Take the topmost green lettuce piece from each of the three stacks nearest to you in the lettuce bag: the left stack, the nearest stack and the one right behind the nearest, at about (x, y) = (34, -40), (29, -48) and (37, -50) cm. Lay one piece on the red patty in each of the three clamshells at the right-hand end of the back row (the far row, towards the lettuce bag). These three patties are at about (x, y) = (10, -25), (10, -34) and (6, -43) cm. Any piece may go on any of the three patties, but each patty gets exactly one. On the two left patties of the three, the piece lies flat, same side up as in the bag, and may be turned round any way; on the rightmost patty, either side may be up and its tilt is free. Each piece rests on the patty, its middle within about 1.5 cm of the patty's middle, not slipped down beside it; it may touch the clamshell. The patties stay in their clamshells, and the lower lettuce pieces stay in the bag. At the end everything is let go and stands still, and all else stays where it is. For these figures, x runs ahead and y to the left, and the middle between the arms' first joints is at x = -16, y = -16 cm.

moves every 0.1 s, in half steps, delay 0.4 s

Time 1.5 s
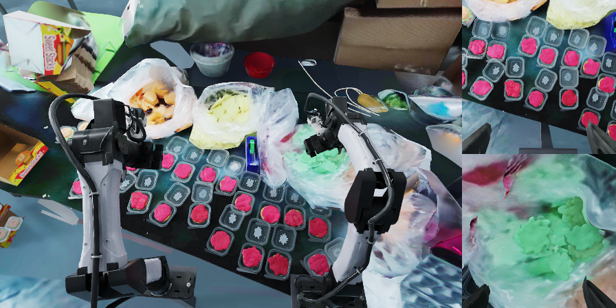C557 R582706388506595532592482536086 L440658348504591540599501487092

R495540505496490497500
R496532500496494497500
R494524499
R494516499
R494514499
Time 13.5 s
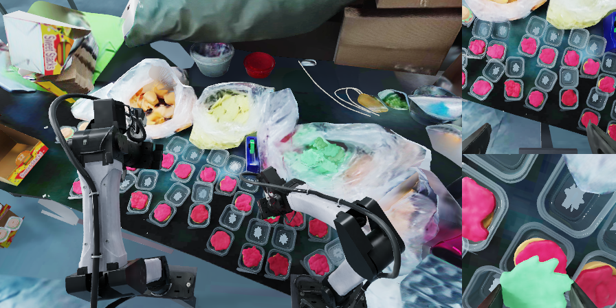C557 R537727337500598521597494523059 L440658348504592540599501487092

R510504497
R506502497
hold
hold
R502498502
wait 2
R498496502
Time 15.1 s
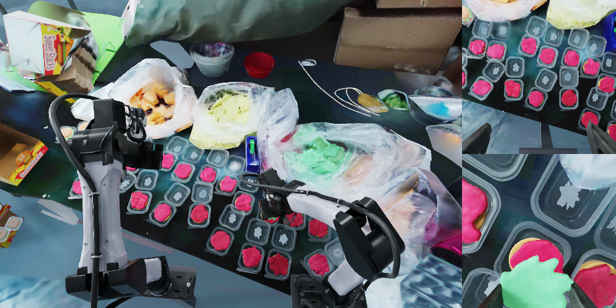C557 R538729337502597523597493521059 L440658348504592540599501487092

R506522497
R506522497
R506522497
R506520497
R506514497
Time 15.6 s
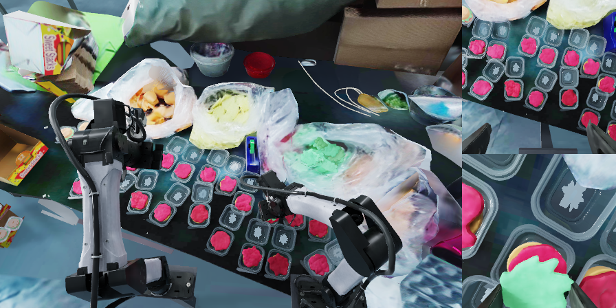C557 R538732337502597523597493521059 L440658348504592540599501487092

R506510497
R504508498
R504506498
R504506498
R504506498
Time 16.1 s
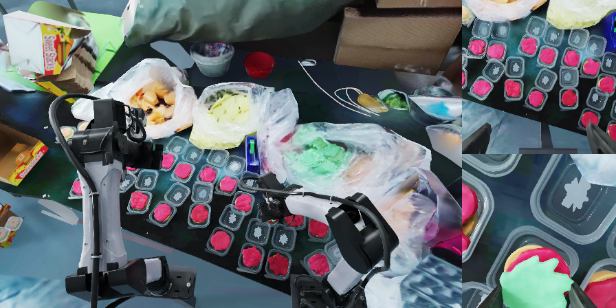C557 R538734337502597523597493521059 L440658348504592540599501487092

R504506498
R504506498
R504506498
R504506500
R504504500
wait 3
R500500500500500500522
R500500500500500500522
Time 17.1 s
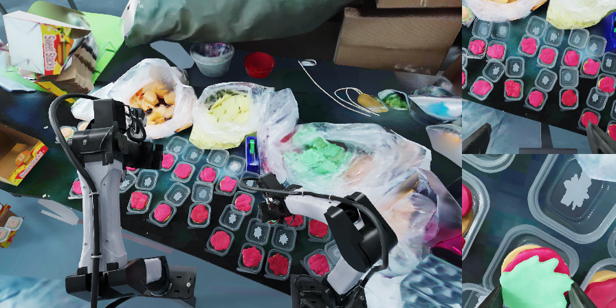C557 R538735337502597522597493521059 L440658348504592540599501487092

R500500500500500500511
hold
hold
hold
hold
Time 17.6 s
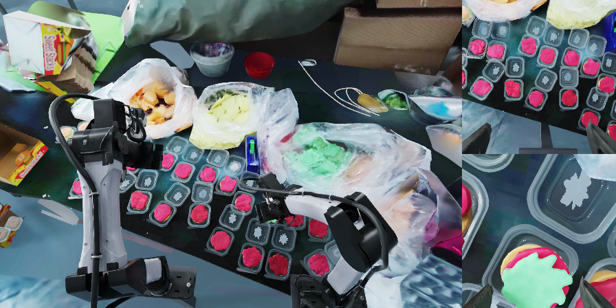C557 R539735337503597522597493521080 L440658348504592540599501487092

hold
R500484500
R500470500
R498440502502504498500
R492406515508508499500
R486360532516512500500
R486336536518516502500
R519356556518516502500
R549386575518516500500
R587430586512516497500
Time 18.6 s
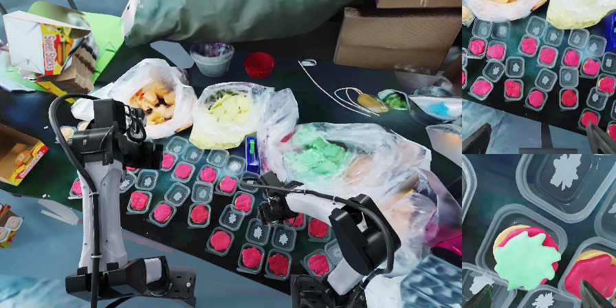C557 R541729334509598516597488520080 L440658348504592540599501487092

R606456590509512493500
R610476590505508491500
R609488586503504490500
R609486588503502490500
R608484592505502489500
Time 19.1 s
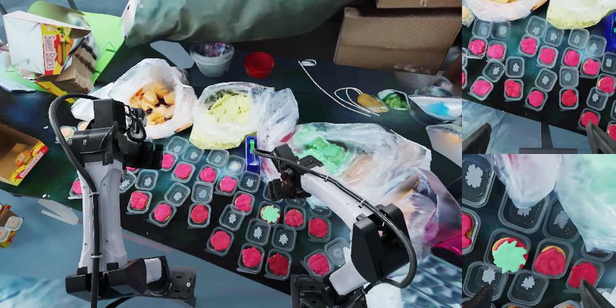C557 R553708348513597521599486504080 L440658348504592540599501487092

R610482595505502489500
R610484593503504490500
R610496590503504490500
R607508586503504490500
R572532560501506490500
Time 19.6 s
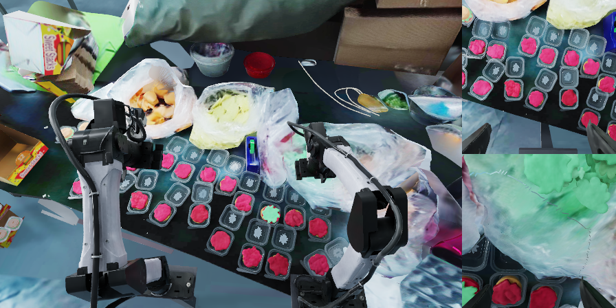C557 R578708365521596519598480495080 L440658348504592540599501487092

R539548538503506490500
R513548521503506492500
R501546506501506494500
R496540498498504496500
R494532497
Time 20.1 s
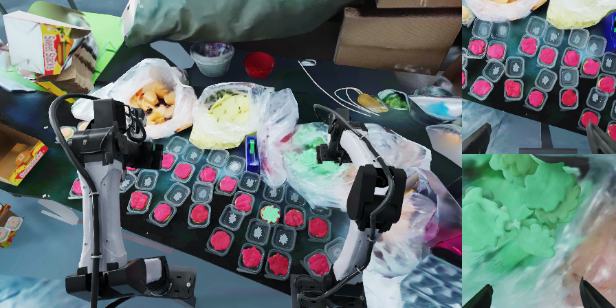C557 R598715380528594518596474487080 L440658348504592540599501487092

R492518501
R490508501
R490504501
R490504501
R490504501
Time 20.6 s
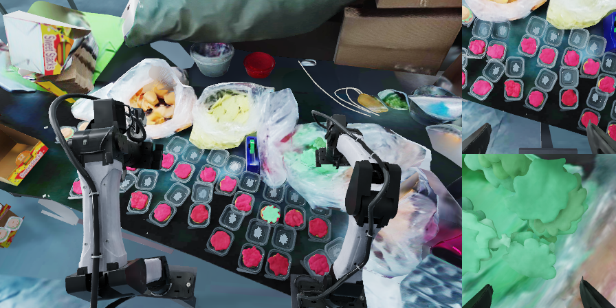C557 R599722381531593518595471486080 L440658348504592540599501487092

R490504503
R490504503
R490504503
R490502503
R490504503
R490502503
R492502503
R492502503
R492502503
R492502503
R492502501
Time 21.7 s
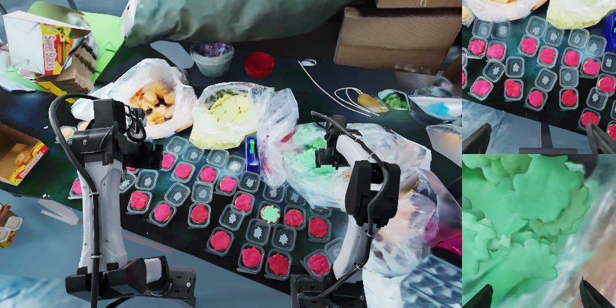C557 R599722381531593517595471486080 L440658348504592540599501487092

R492502501
R496500500
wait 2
R500512502
R502520504
R504522502
R504522498
R504518500
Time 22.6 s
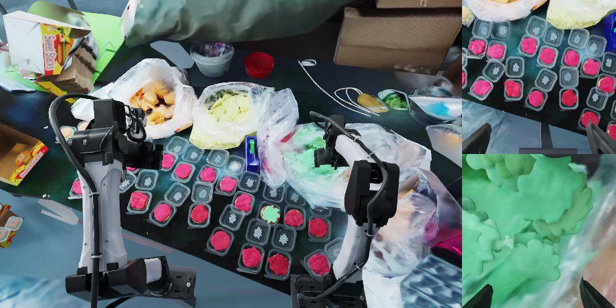C557 R598722381531593518595471485080 L440658348504592540599501487092

R506516499
R506518497
R504518498
R503514496
R503512496
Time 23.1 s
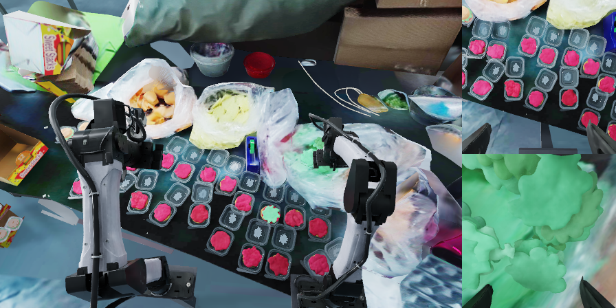C557 R598726382531593518595471485080 L440658348504592540599501487092

R504510498
R504506498
R504504498
R504502498
R504502498
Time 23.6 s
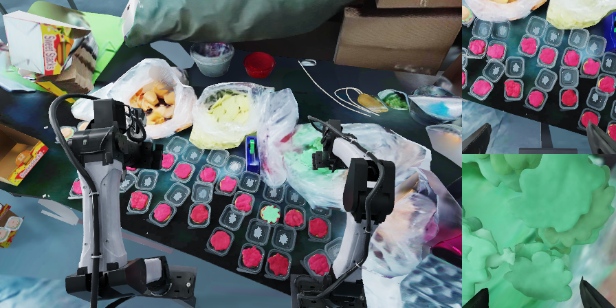C557 R598729382531593518595471485080 L440658348504592540599501487092

R504502498
R504502498
R504502498
R504502498
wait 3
R500502500
R500502500500498502495
R500502500500500502495
R500502500500500502495
R500500500500498502495
R500500500500498502495
R500500500500498502495
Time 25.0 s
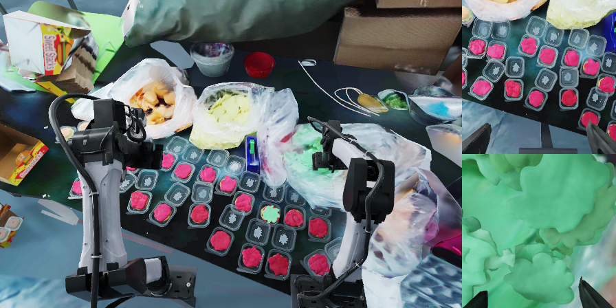C557 R598729382531593518595471485077 L440658348504592540599501487092

R500500500500500502495
R500500500500500502495
R500500500500500502495
R500500500500498502495
R500500500500498502495
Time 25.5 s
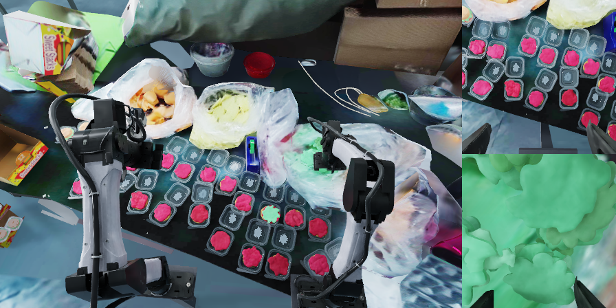C557 R598730382531593518595471485068 L440658348504592540599501487092

R500500500500498502495
R500498500500500502495
R500498500500500502495
R500498500500500502508
hold
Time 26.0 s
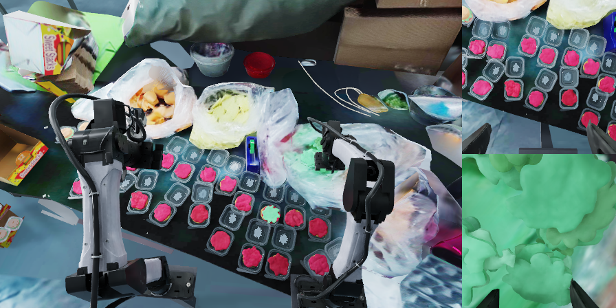C557 R598730382531593518595471485060 L440658348504592540599501487092

hold
hold
hold
R500488500
R502478500
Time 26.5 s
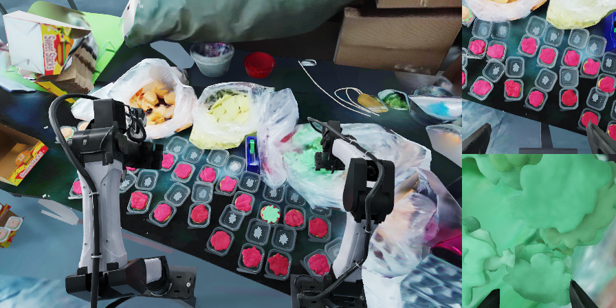C557 R598730382531593518595471485060 L440658348504592540599501487092

R502456502
R503434506
R502404514506498501500
R500380520513498505500
R480366500517498506500
R458362473517498508500
R433390442517496508500
R412430420515498510500
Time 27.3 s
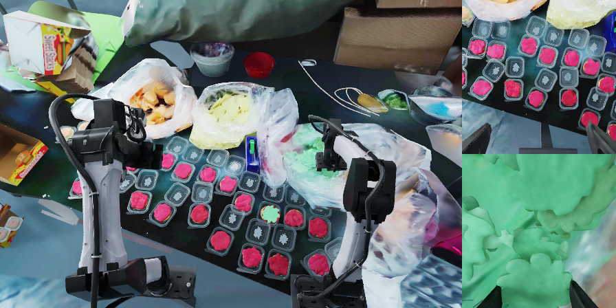C557 R598724378529595510595472488060 L440658348504592540599501487092

R397466402507498511500
R400478403507500511500
R404476403509502511500
R404474405512504513500
R404476405512506513500
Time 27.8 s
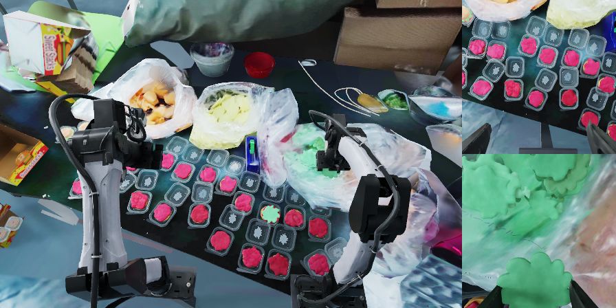C557 R587710364525596514597477490060 L440658348504592540599501487092

R405482401510508513500
R419518413508508513500
R435552425506508513500
R462572454503508512500
R481570476501508512500
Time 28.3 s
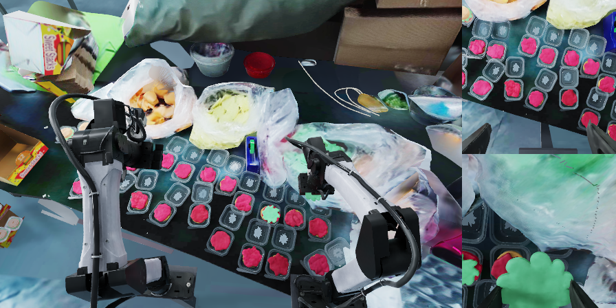C557 R567708343518597516598482493060 L440658348504592540599501487092

R491552493503506510500
R493546495501502508500
R495536495
R497526494
R498514498
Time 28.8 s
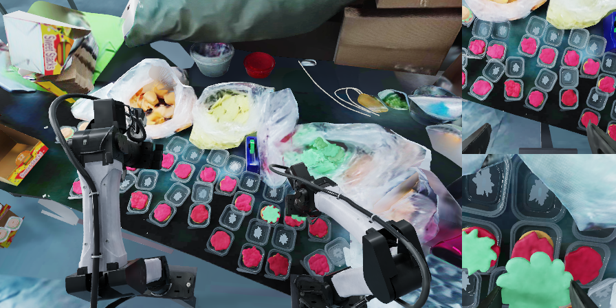C557 R559722334512598518599490491060 L440658348504592540599501487092

R498506500
hold
hold
hold
R500510502
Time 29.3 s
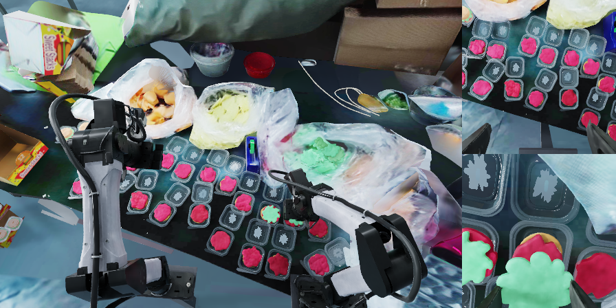C557 R558727333510598517599491491060 L440658348504592540599501487092

R502518502
R502518500
R504516500
R502514502
R502514500
R502516500
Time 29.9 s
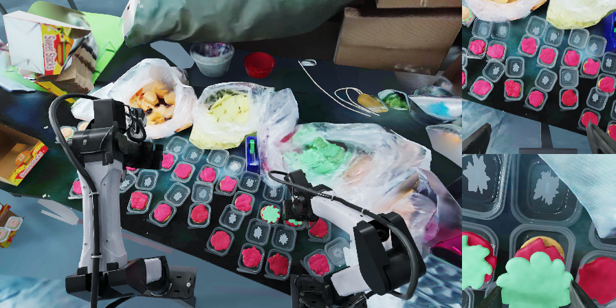C557 R558729333510598518599492491060 L440658348504592540599501487092

R502516500
R502512500
R502510498
R502504500
hold
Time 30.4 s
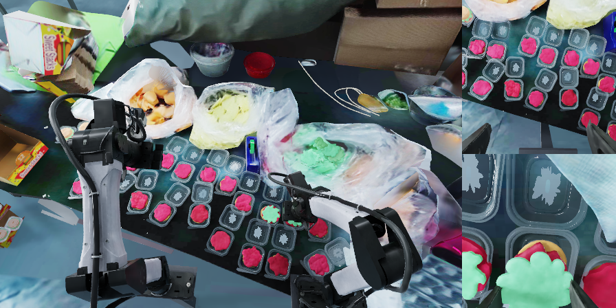C557 R558732333510598518599492491060 L440658348504592540599501487092

hold
hold
R500500500500500500514
R500500500500500500514
R500500500500500500507
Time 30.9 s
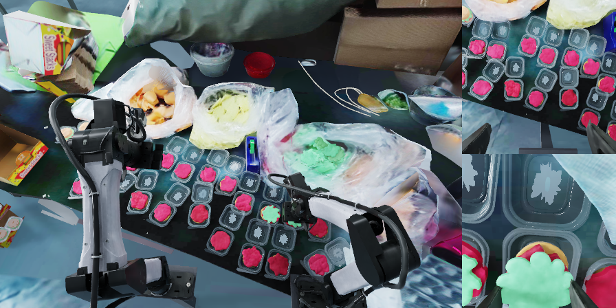C557 R558734333510598518599492491060 L440658348504592540599501487092

hold
hold
hold
hold
hold
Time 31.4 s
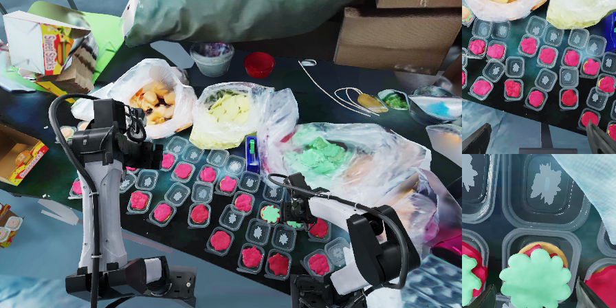C557 R558734333510598518599492490073 L440658348504592540599501487092

R500486500
R500470500
R500438502506506497500
R496404517518512496500
R494362537528518495507
R501340544531520492507
R530366579531522490500
R556402612531522490500
R582446625525522487500
R592474626518518484500
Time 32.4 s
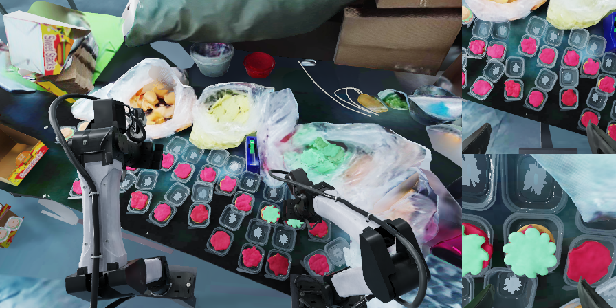C557 R560718331515598516598488485080 L440658348504592540599501487092

R592484628518514482500
R590480630518512482500
R592478632518512482500
R592478632518512482500
R592480632518514482500
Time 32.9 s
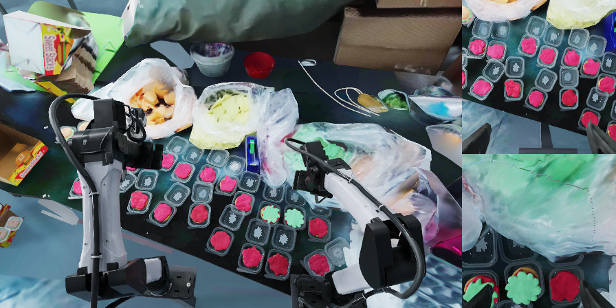C557 R571709353521594527594488467080 L440658348504592540599501487092

R592480630516514482500
R592486630516516482500
R594492630518516482500
R570516594518518484500
R547536559516518484500
